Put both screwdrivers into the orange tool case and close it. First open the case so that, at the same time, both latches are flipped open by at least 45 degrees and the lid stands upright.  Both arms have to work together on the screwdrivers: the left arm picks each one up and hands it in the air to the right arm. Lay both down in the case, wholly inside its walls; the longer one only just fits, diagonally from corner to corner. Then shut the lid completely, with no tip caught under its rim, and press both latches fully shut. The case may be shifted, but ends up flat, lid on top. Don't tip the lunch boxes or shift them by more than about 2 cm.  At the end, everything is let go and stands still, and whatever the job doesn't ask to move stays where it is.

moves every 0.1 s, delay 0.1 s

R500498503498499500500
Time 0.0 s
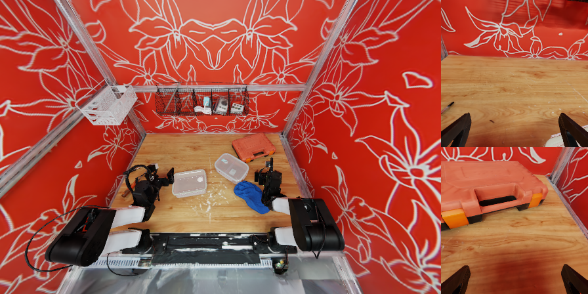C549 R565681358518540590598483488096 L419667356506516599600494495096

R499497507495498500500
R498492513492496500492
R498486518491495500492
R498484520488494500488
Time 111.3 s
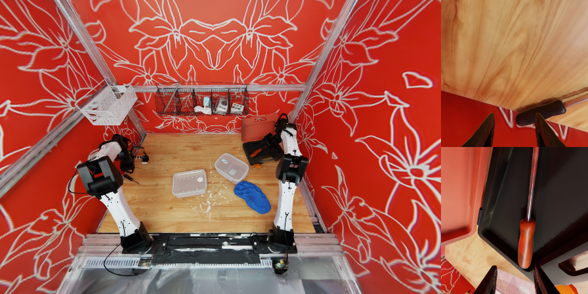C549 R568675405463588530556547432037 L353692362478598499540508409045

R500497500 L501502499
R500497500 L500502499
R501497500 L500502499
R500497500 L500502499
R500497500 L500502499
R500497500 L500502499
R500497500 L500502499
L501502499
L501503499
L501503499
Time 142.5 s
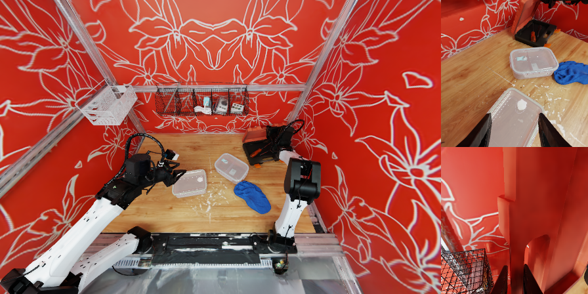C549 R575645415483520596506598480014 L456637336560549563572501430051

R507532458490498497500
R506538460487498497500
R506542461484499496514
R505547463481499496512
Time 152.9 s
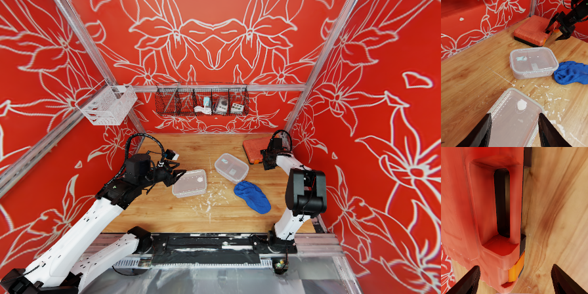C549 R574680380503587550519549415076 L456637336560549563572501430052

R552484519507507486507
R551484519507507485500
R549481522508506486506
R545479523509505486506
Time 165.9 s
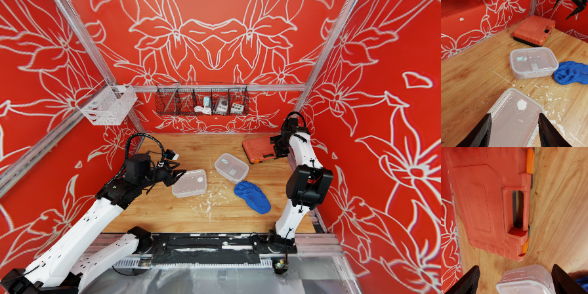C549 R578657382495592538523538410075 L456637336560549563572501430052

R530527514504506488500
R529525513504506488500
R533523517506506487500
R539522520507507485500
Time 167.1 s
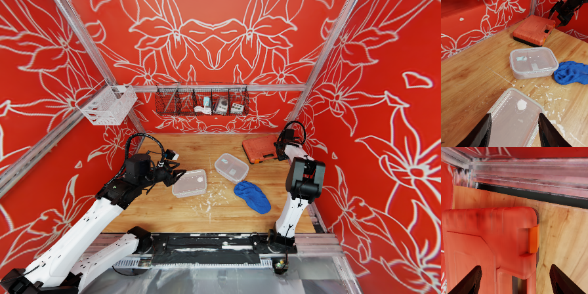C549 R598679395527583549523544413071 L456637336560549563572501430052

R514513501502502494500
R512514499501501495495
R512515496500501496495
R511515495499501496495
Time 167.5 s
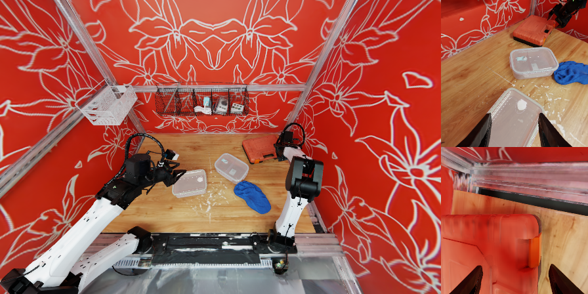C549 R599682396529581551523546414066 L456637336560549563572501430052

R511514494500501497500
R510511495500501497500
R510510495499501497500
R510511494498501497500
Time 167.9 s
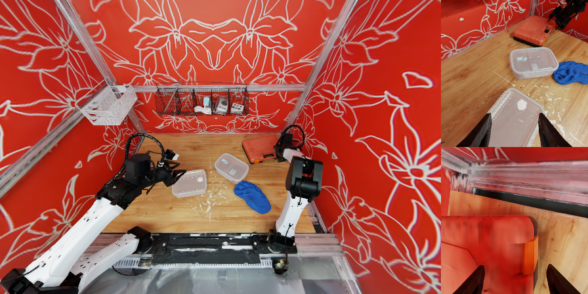C549 R599684396529580552523547415064 L456637336560549563572501430052

R509511493498501497500
R509510493498501497500
R509512492498501498495
R508513492498501498495
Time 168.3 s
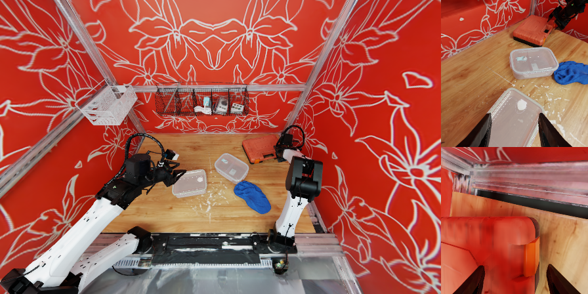C549 R600684396530579554523549416062 L456637336560549563572501430052

R508514492501501499490
R507516492504501500490
R507516492505501501490
R506516492505501502490
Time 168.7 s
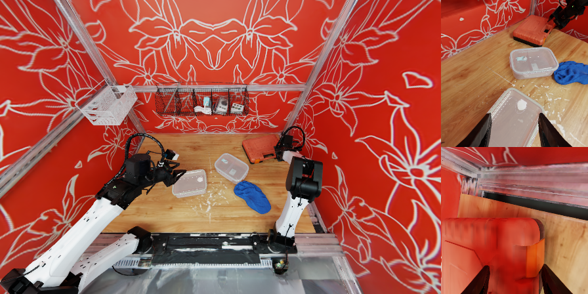C549 R600684397530574560524555420050 L456637336560549563572501430052

R505516492502501503490
R503509496502501502490
R503510494499501501490
R503510494498501501490
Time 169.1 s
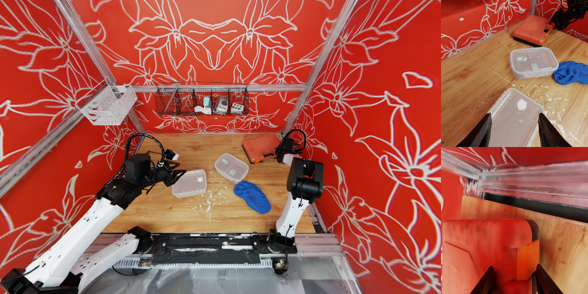C549 R601685397530572563523558422038 L456637336560549563572501430052

R502511493498500501492
R502511492497500501494
R501511492497500501495
R501511492496500501500
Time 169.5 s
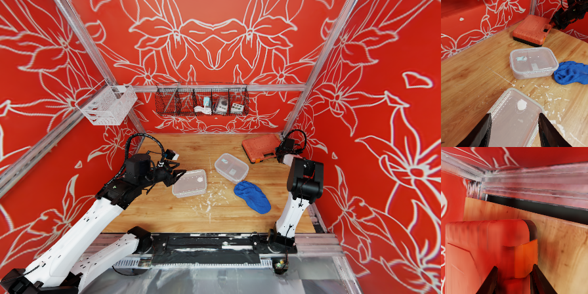C549 R601685397529571564523560423033 L456637336560549563572501430052

R501511492496500501500
R501511492495500501507
R501511492495500501500
R501511492495500501500
R501511492496500501500
R501511492495501501500
R501511492495501501500
R501511491495501501500
R500511492495501500500
R500511492496501500500
R500511492496501500500
R500510492496501500500
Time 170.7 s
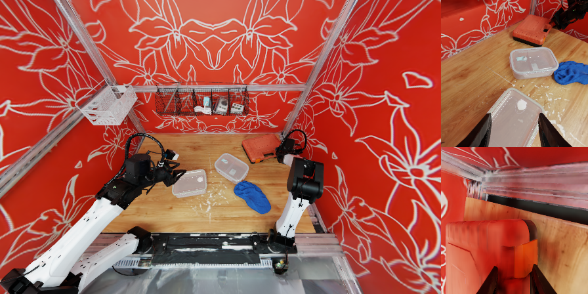C549 R601685397529571564523560423033 L456637336560549563572501430052

R501510492496501500500
R501510492496501500500
R501510492496501500500
R500510492496500501500
R500510492495501501500
R500510492495501500500
R501510493496501500500
R501510493496501500500
R501510493496501500500
R500506495497500501514
R499503498499499501500
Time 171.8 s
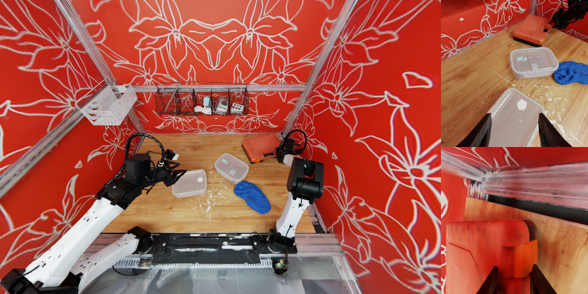C549 R602685397529572563522559423042 L456637336560549563572501430052

R497493505502498502508
R494480514507496502500
R494467511501496501515
R494455507496496499515
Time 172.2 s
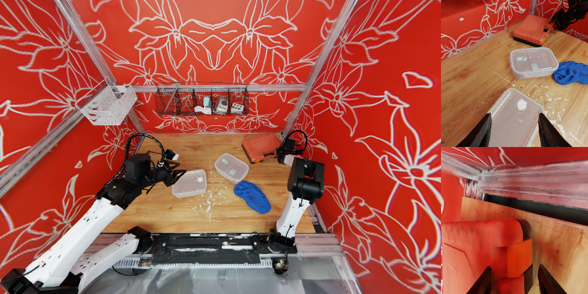C549 R601686396527574562521558421053 L456637336560549563572501430052

R485444502492494501514
R476439497492492503506
R467442489492490506507
R459443486493488509500
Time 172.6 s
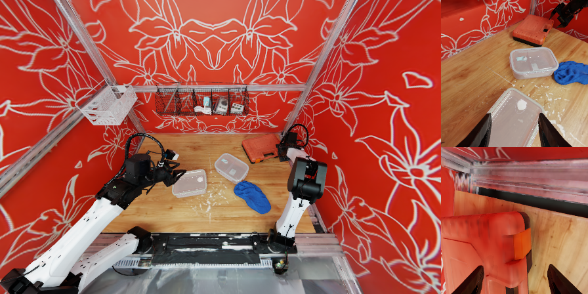C549 R598679393520584549521546414068 L456637336560549563572501430052

R460446489496489509500
R463447491498490509500
R466450493500491508500
R470451496501491507500
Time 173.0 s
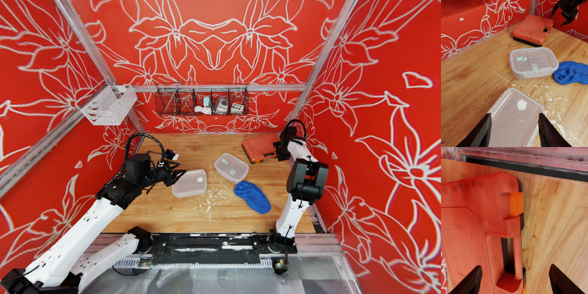C549 R588673387507592538523536409070 L456637336560549563572501430052

R473453499503492506500
R477455502505493505500
R482463504507494503500
R484465506507495502506
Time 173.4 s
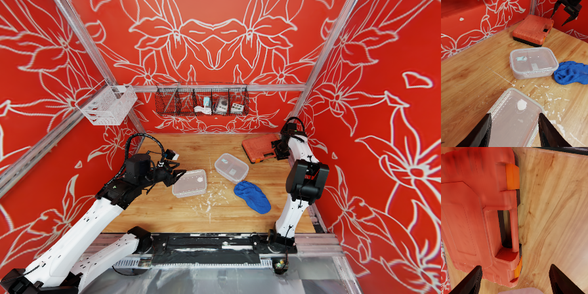C549 R583669384498595532524531408070 L456637336560549563572501430052

R486465508508495501506
R486463511509495500500
R486464511509495501500
R486466510509495501500
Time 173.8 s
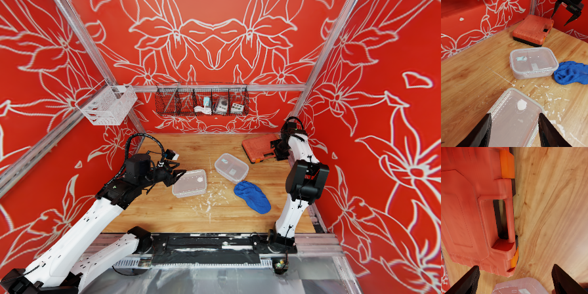C549 R581667382495596529524529407075 L456637336560549563572501430052

R487467511509495501500
R490470512509495500500
R492471514510496499500
R493474515511496498500
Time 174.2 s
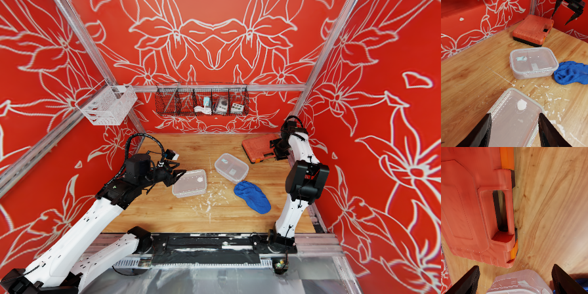C549 R579665381493596527525528407075 L456637336560549563572501430052

R494476515511496498500
R494476515511496498500
R494476515511497498500
R495476515510497498500
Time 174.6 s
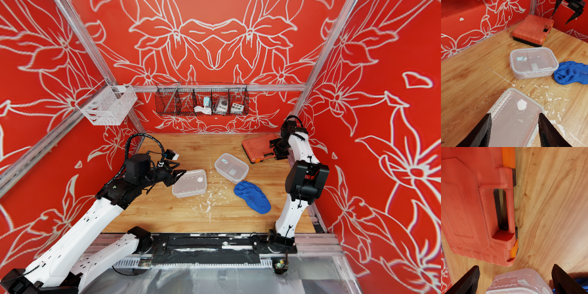C549 R578664381493596528526529408075 L456637336560549563572501430052

R497477512509498498500
R500481508507499499500
R501489503504500499500
R501496501
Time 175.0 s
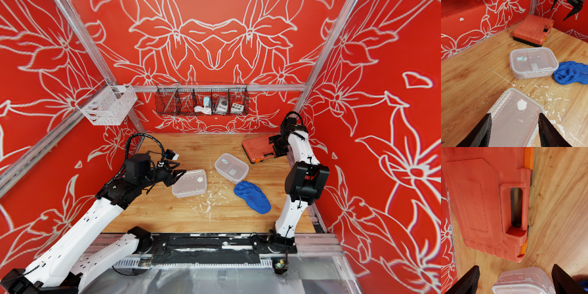C549 R577658384493593536528536411075 L456637336560549563572501430052

hold
R501502499
R501502499
R501502499
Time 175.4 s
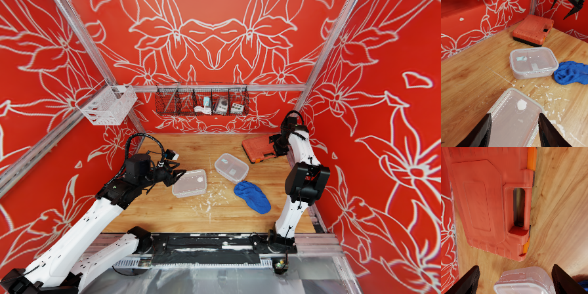C549 R577658385493593536528536411075 L456637336560549563572501430052

R501502499
R501502499
hold
hold
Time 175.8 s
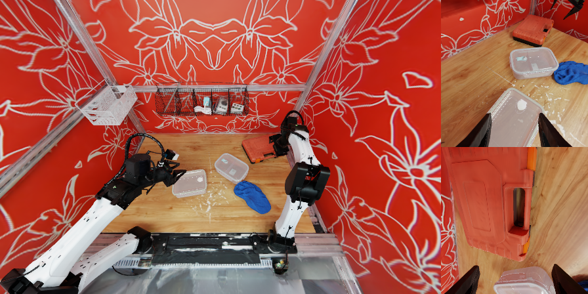C549 R577658385493593536528536411075 L456637336560549563572501430052

hold
hold
hold
hold
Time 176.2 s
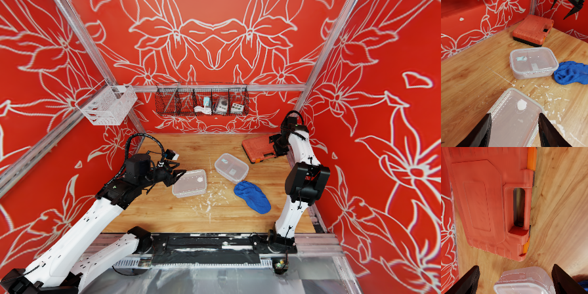C549 R577658385493593536528536411075 L456637336560549563572501430052

hold
hold
hold
hold
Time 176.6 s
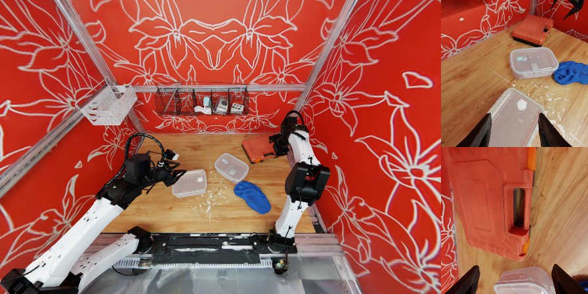C549 R577658385493593536528536411075 L456637336560549563572501430052

done
